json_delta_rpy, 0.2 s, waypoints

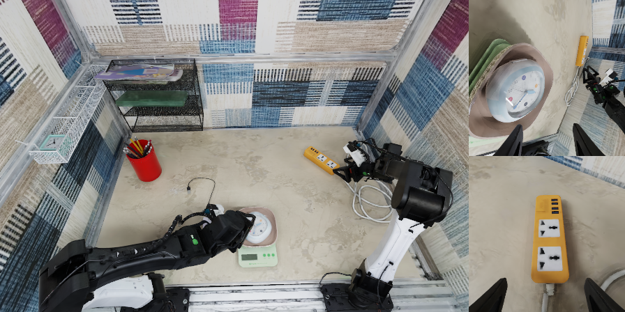R 462 -385 65, 62 53 -58, 64 -77 -2, 79. L 185 18 148, 56 -58 -60, 44 -41 80, 51. Camera -140 62 875, 64 -1 -77, -3 -100 -1

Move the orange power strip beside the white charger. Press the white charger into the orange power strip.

{"right": {"position": {"x": -0.2, "y": 0.1, "z": -0.1}, "rotation": {"roll": 0.1, "pitch": 0.1, "yaw": 0.0}}, "left": {"position": {"x": -9.5, "y": 22.6, "z": 10.6}, "rotation": {"roll": 9.6, "pitch": 0.5, "yaw": -5.1}}}
